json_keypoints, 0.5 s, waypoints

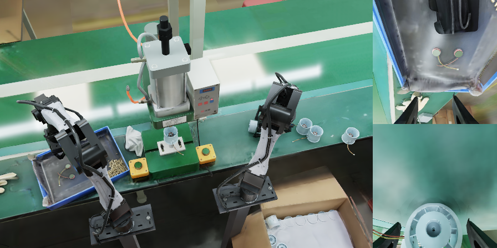R 276 -371 29, 16 37 -91, -90 43 1, 84. L 292 413 122, -8 23 -97, -95 -31 0, 41. Camera -453 118 1215, 56 -14 -82, -25 -97 0
{"right": {"points": [256.5, -416.2, 138.3, 322.8, -393.7, 27.9, 229.2, -349.2, 29.4]}, "left": {"points": [301.2, 385.6, 237.8, 262.4, 404.0, 121.6, 320.9, 422.9, 121.4]}}

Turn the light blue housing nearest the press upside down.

{"right": {"points": [257.6, -414.7, 137.0, 325.0, -390.5, 27.5, 231.3, -345.1, 29.3]}, "left": {"points": [301.2, 385.6, 237.8, 262.2, 404.0, 121.6, 321.0, 423.0, 121.4]}}
